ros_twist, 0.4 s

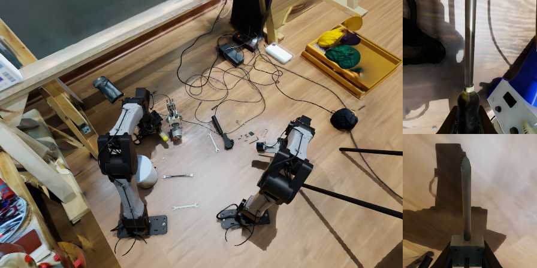R 227 -392 65, -1 1 -100, 96 -29 -1, 32. L 420 146 66, 10 -19 -98, 57 -79 21, 23. Camera -88 -34 954, 46 -3 -89, -8 -100 -1

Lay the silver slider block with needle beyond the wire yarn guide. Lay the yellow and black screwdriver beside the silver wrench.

right_twist: {linear: {x: 0.001, y: 0.000, z: 0.000}, angular: {x: 0.00, y: 0.00, z: 0.00}}
right_gripper: {position: 0.000}
left_twist: {linear: {x: -0.002, y: 0.000, z: -0.001}, angular: {x: -0.01, y: -0.01, z: 0.00}}
left_gripper: {position: 0.000}
